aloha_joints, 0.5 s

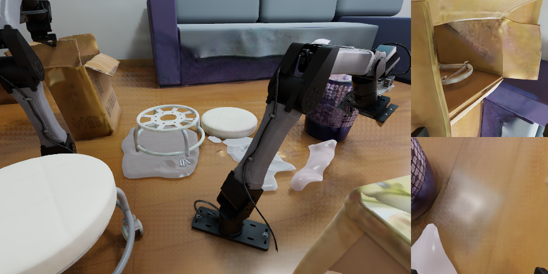R joints -40 117 112 -46 0 -1, 419 -627 191, 48 -39 -78, -64 -77 -1, 92. L joints 38 79 121 -78 1 -92, 248 473 435, 64 48 -60, 45 40 80, 92. Camera -361 -340 488, 81 29 -50, 34 -94 0
[0.669, 1.383, 2.116, -1.364, 0.025, -1.611, 1.00, -0.696, 2.041, 1.954, -0.798, 0.000, -0.010, 1.00]

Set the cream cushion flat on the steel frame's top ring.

[0.666, 1.403, 2.136, -1.332, 0.045, -1.613, 0.56, -0.696, 2.041, 1.954, -0.798, 0.000, -0.010, 1.00]
